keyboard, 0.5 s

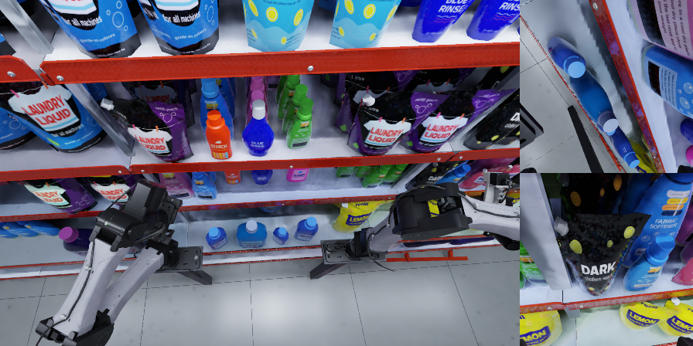R 605 713 294, 10 57 82, 99 -8 -7, 92. L -257 779 249, 17 92 36, 30 -40 87, 83. Camera 941, 0 89 46, 100 0 0

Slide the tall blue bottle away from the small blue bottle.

L> d53 f13 s8 i1 e19 j6 x5
